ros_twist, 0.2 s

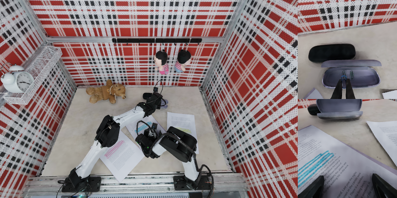R 318 -108 13, 88 -23 -42, -26 -97 -1, 79. L 518 -120 111, 81 -21 -55, -23 -97 2, 7. Camera -112 -52 899, 63 -2 -78, -2 -100 1

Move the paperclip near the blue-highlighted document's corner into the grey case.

right_twist: {linear: {x: 0.000, y: 0.000, z: 0.000}, angular: {x: 0.00, y: 0.02, z: 0.00}}
right_gripper: {position: 0.078}
left_twist: {linear: {x: -0.001, y: -0.004, z: -0.076}, angular: {x: 0.06, y: 0.03, z: 0.00}}
left_gripper: {position: 0.004}
